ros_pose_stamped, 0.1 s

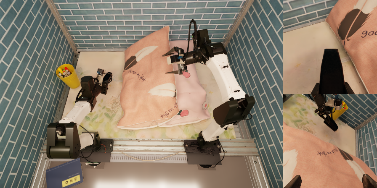R 329 -86 334, 10 87 -48, 84 18 52, 85. L 358 265 146, 85 -23 -46, -32 -94 -11, 33. Camera -179 18 931, 49 3 -87, 1 -100 -2
right_pose: {position: {x: 0.3287, y: -0.0858, z: 0.3337}, orientation: {x: -0.434, y: -0.741, z: -0.469, w: 0.204}}
right_gripper: {position: 0.0853}
left_pose: {position: {x: 0.3584, y: 0.2647, z: 0.1464}, orientation: {x: 0.840, y: -0.166, z: 0.516, w: 0.038}}
left_gripper: {position: 0.0328}

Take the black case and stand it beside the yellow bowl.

right_pose: {position: {x: 0.3229, y: -0.0868, z: 0.3285}, orientation: {x: -0.442, y: -0.738, z: -0.459, w: 0.222}}
right_gripper: {position: 0.0865}
left_pose: {position: {x: 0.3891, y: 0.3203, z: 0.1041}, orientation: {x: 0.845, y: 0.013, z: 0.534, w: -0.013}}
left_gripper: {position: 0.0000}
